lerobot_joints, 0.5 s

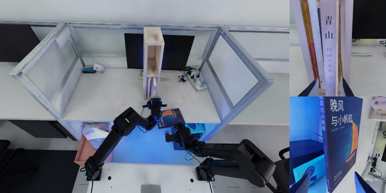R joints 37 73 9 26 20 -76, 266 -185 49, 79 16 -59, 58 12 80, 62. L joints -49 140 79 68 -50 3, 478 -37 123, 100 4 3, 4 -100 4, 35. Camera -124 45 863, 64 -2 -77, 0 -100 2
{"right_j1.pos": 37.4, "right_j2.pos": 72.8, "right_j3.pos": 8.9, "right_j4.pos": 25.7, "right_j5.pos": 19.8, "right_j6.pos": -76.3, "right_grip.pos": 71, "left_j1.pos": -49.2, "left_j2.pos": 139.9, "left_j3.pos": 79.0, "left_j4.pos": 68.1, "left_j5.pos": -50.3, "left_j6.pos": 3.5, "left_grip.pos": 39}

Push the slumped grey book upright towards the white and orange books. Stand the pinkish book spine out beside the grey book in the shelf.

{"right_j1.pos": 37.4, "right_j2.pos": 72.8, "right_j3.pos": 8.9, "right_j4.pos": 25.7, "right_j5.pos": 19.8, "right_j6.pos": -76.3, "right_grip.pos": 70, "left_j1.pos": -49.3, "left_j2.pos": 140.3, "left_j3.pos": 78.5, "left_j4.pos": 66.9, "left_j5.pos": -50.7, "left_j6.pos": 3.3, "left_grip.pos": 41}
